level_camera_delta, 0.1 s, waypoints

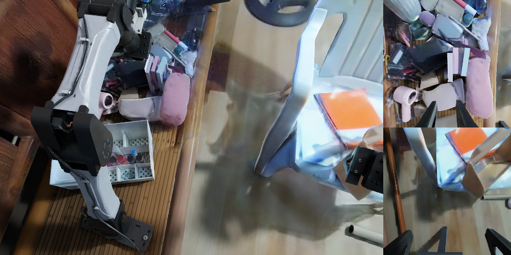R 356 500 125, 14 89 43, 94 2 -33, 92. L -148 590 474, 7 94 34, 99 -1 -17, 25. Camera 803, 0 92 39, 100 0 0

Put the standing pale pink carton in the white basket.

L504523529501496501499
